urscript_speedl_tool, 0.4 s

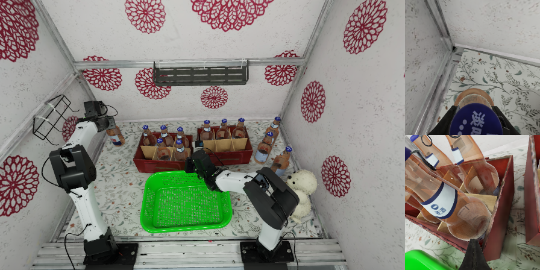R -78 730 496, -52 46 72, 84 44 32, 0. L -525 696 712, -19 69 69, 96 0 26, 42. Camera 865, -1 74 67, 100 1 0

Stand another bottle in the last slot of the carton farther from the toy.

speedl(in_tool([0.000, 0.000, 0.000, 0.00, 0.00, 0.00]), a=5) # right
rq_move(255) # right
speedl(in_tool([0.102, 0.000, -0.063, 0.00, 0.31, -0.01]), a=5) # left
rq_move(255) # left
